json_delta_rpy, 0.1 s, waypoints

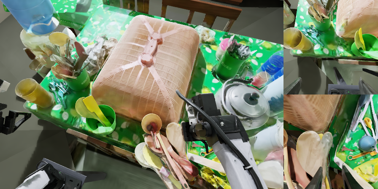R 352 -148 170, 19 5 -98, 42 -91 3, 31. L 178 423 314, 56 -1 -83, 0 -100 1, 92. Camera 153 -18 768, 43 16 -89, 34 -94 0

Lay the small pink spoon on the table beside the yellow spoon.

{"right": {"position": {"x": -21.1, "y": 39.4, "z": 9.8}, "rotation": {"roll": -0.1, "pitch": -0.5, "yaw": 3.0}, "grip": 0.34}, "left": {"position": {"x": 0.1, "y": 0.1, "z": 0.0}, "rotation": {"roll": -0.2, "pitch": 0.2, "yaw": 0.0}}}
